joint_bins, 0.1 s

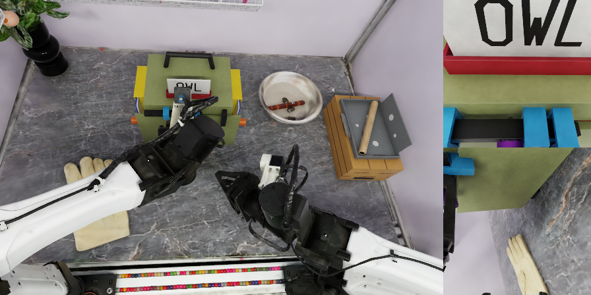R joints 59 57 29 1 15 92, 210 -43 171, 67 60 -44, -27 -36 -89, 30. L joints -53 91 65 -16 -42 -32, 345 41 194, 86 -2 -51, -2 -100 1, 30. Camera 12 22 734, 44 -10 -89, -5 -99 9

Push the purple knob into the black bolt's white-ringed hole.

128 128 128 128 128 128 84 126 125 126 125 126 126 83
